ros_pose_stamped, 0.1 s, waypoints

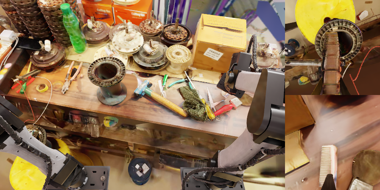R 366 -368 45, 47 -36 -81, -60 -80 2, 0. L 161 497 -2, 6 7 -100, 52 85 9, 21. Camera -102 11 686, 55 0 -84, 1 -100 1
right_pose: {position: {x: 0.3659, y: -0.3677, z: 0.0454}, orientation: {x: 0.903, y: -0.295, z: 0.293, w: 0.105}}
right_gripper: {position: 0.0000}
left_pose: {position: {x: 0.1612, y: 0.4968, z: -0.0017}, orientation: {x: 0.269, y: 0.962, z: 0.041, w: 0.018}}
left_gripper: {position: 0.0205}

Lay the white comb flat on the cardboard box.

right_pose: {position: {x: 0.3743, y: -0.3716, z: 0.0569}, orientation: {x: 0.894, y: -0.299, z: 0.316, w: 0.106}}
left_pose: {position: {x: 0.1661, y: 0.5108, z: 0.0158}, orientation: {x: 0.263, y: 0.961, z: 0.081, w: 0.023}}
left_gripper: {position: 0.0000}
